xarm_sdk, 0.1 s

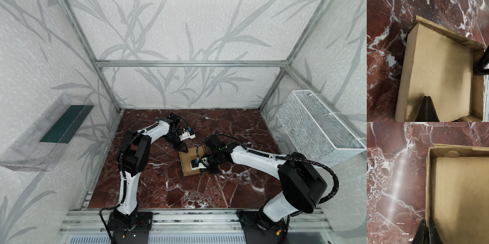R 220 -42 59, -9 49 -87, 98 19 0, 2. L 335 41 64, -26 -61 -75, -82 -27 50, 0. Camera -49 60 798, 64 0 -77, -1 -100 0
right.set_servo_cartesian([220.0, -42.3, 58.8, -180.0, -30.0, 100.8])
right.set_gripper_position(18)
left.set_servo_cartesian([334.7, 40.7, 64.1, 146.3, -25.6, -55.7])
left.set_gripper_position(0)

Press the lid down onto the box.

right.set_servo_cartesian([213.0, -45.0, 62.8, -179.8, -29.7, 100.9])
right.set_gripper_position(0)
left.set_servo_cartesian([329.2, 47.1, 48.3, 146.1, -22.4, -55.6])
